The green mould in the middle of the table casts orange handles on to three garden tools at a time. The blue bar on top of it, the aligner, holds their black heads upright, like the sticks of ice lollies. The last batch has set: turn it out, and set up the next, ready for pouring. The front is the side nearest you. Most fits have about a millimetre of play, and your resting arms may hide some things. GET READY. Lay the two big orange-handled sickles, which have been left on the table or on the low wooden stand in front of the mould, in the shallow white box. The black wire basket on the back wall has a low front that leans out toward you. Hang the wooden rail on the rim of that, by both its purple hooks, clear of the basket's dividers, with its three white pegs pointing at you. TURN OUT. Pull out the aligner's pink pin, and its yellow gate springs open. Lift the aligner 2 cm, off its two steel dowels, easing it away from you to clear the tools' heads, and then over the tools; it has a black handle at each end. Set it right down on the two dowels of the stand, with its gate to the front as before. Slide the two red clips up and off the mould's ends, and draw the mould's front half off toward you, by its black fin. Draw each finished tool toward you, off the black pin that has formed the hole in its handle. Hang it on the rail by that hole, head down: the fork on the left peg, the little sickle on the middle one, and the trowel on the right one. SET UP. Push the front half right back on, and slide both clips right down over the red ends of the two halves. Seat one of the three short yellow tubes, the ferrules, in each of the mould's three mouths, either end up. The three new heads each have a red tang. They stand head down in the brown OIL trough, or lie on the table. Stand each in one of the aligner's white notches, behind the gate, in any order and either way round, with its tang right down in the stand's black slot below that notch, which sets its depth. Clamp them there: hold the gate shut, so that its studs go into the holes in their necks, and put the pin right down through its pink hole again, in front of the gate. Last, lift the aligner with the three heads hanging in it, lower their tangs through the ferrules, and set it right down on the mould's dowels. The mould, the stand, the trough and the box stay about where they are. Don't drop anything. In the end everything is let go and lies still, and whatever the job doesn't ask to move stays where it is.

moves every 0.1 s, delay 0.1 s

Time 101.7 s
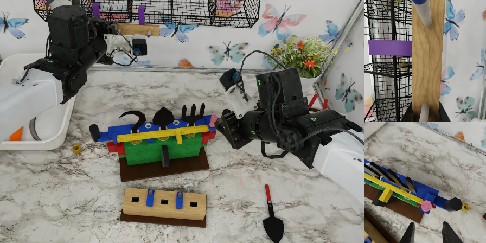C553 R536627347460572558582500557035 L471605402526521594501598478026

L498499499496499499490
L498497499
L498495500
L498493500
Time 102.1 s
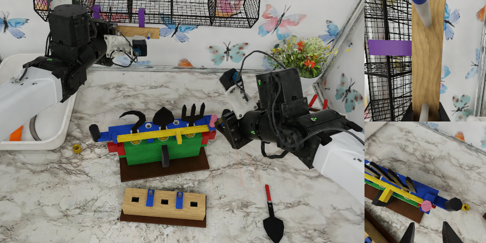C553 R536627347460572558582500557035 L471607402526524593500597475026

L498492500
L498492500
L498491501
L498491501
L498491501
L498492500
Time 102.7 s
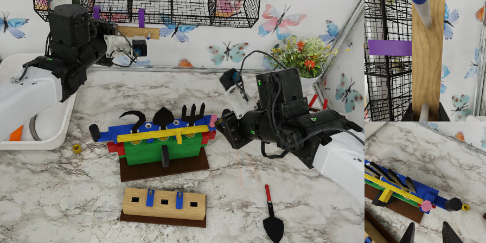C553 R536627347460572558582500557035 L471607402526525593500597474026

L498493500
L498492500
L498493500
L498493500
L498493500
L498493500
L498493500
L498493500
L499493500
L499495500
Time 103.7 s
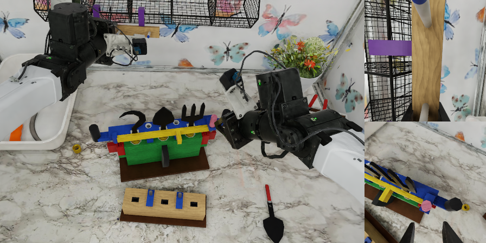C553 R536627347460572558582500557035 L471606402526525593501597474026

L499497500
L499498500
L499498500
L499498500
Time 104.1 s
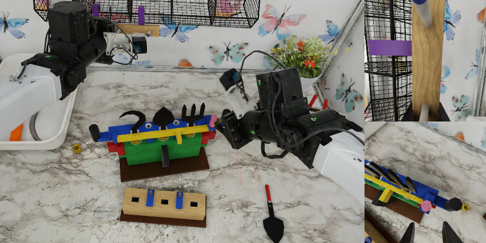C553 R536627347460572558582500557035 L471605402526525593502596474026

L499501500502499500490
L498504499
L498507499
L498512498503500500490
L498512498503500500490
L499511498504500500490
